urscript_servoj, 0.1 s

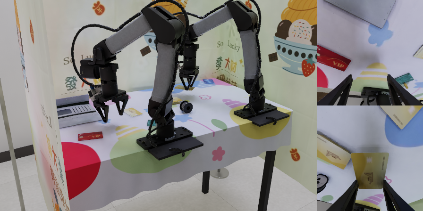R joints 26 103 73 -61 0 -7, 283 -90 60, -2 0 -100, 55 -84 -1, 52. L joints 35 82 50 -61 1 17, 172 347 52, -5 -5 -100, 30 -95 3, 75. Camera -823 785 523, 78 -50 -37, -54 -84 0
servoj([0.4602, 1.7948, 1.2685, -1.0618, -0.0072, -0.1195]) # right
rq_move(112) # right
servoj([0.6032, 1.4372, 0.8686, -1.0647, 0.0088, 0.2963]) # left
rq_move(50) # left

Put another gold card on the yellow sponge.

servoj([0.5469, 1.8158, 1.3327, -1.0959, -0.0021, -0.2688]) # right
rq_move(126) # right
servoj([0.7421, 1.4870, 0.9268, -1.0304, 0.0009, 0.2005]) # left
rq_move(47) # left
